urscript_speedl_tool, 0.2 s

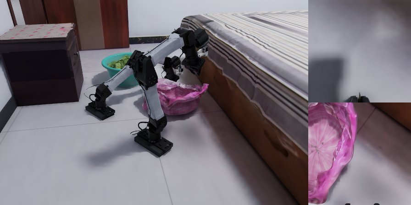R 218 473 1122, 32 88 36, 73 1 -68, 23. L 155 783 1619, 31 92 25, 64 0 -77, 6. Camera 797, 0 50 87, 100 0 0

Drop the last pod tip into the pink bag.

speedl(in_tool([0.000, 0.000, 0.000, 0.00, 0.00, 0.00]), a=5) # right
rq_move(191) # right
speedl(in_tool([0.022, 0.002, -0.103, -0.01, 0.02, 0.02]), a=5) # left
rq_move(244) # left
